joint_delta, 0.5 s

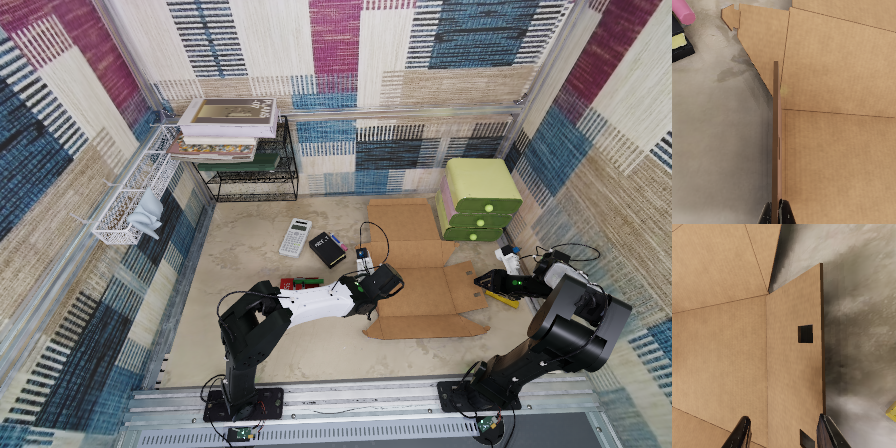R joints -40 93 54 -46 -44 -28, 285 -393 77, 47 50 -73, -2 -82 -58, 40. L joints -60 109 72 -18 -28 -56, 300 -55 83, 64 -20 -74, 0 -97 26, 2. Camera -109 46 883, 63 0 -78, -3 -100 -3

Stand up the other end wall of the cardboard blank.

R500500500500500500501 L462601656288408508498
